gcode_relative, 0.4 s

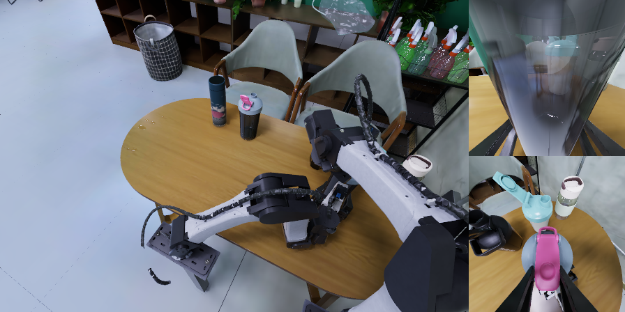R 368 -108 198, 59 -42 -69, -56 -83 2, 36. L 383 -127 54, 99 -12 1, -12 -99 1, 76. Camera -119 3 714, 56 28 -78, 46 -89 0

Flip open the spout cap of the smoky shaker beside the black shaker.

T1 G91 G1 X0.1 Y0.2 Z2.0 A-0.1 B-0.4 C0.0 S28.4
T2 G91 G1 X-0.3 Y0.2 Z0.0 A0.0 B0.0 C0.0 S49.4
